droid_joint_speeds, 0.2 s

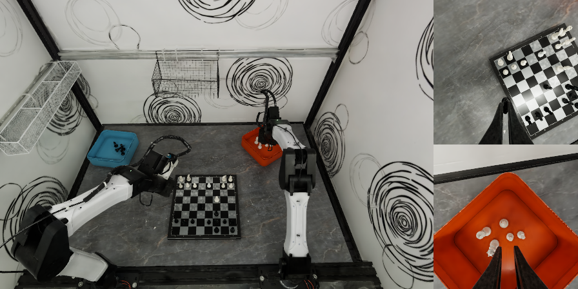R joints 0 138 117 -41 5 8, 579 -322 62, 47 -8 -88, -16 -99 0, 18. L joints -31 84 58 -36 -1 -5, 305 118 123, 42 -22 -88, -45 -89 2, 8. Camera -135 -55 896, 64 -2 -77, -2 -100 0

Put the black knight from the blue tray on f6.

[-0.01, 0.01, 0.03, -0.04, -0.03, 0.01, 0.80, -0.42, -0.01, -0.09, 0.05, -0.15, -0.28, 0.96]
